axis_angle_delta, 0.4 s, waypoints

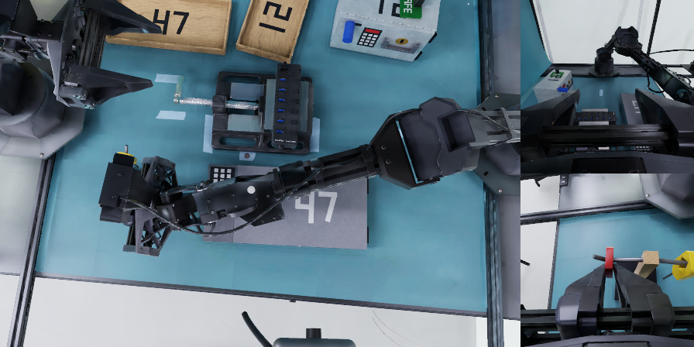R -186 247 100, -2 78 -62, 100 -4 -8, 7. L -4 176 297, -1 -100 -2, -100 1 3, 70. Camera -250 14 790, 20 1 -98, 8 -100 1

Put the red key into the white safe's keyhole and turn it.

right position: -0.3 0.0 0.4; rotation: 0.46 0.89 0.03 2.2; gripper: 0.0
left position: 0.0 0.0 0.0; rotation: -0.27 -0.89 -0.37 0.1
